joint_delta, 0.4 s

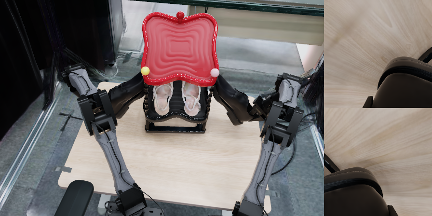R joints -18 141 131 -86 -31 9, 456 -236 78, 6 53 -85, -47 -73 -49, 18. L joints 37 136 126 -86 28 -8, 396 380 91, 19 -43 -88, 67 -60 44, 15. Camera -366 54 974, 68 7 -73, 13 -99 1

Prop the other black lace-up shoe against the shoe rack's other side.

R513505482510427509482 L500516485488552501485
